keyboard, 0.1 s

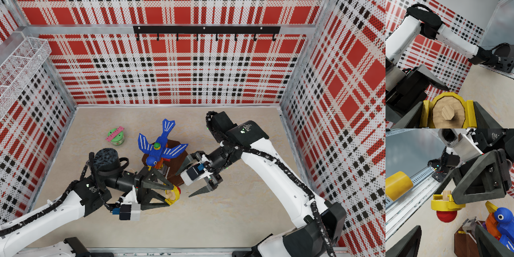R -16 580 277, -78 54 -33, -54 -31 78, 68. L -64 589 247, 96 4 -29, -17 89 -42, 55. Camera 876, 0 77 64, 100 -1 0

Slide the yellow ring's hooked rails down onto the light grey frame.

R> a3 f2 s2 L> x41
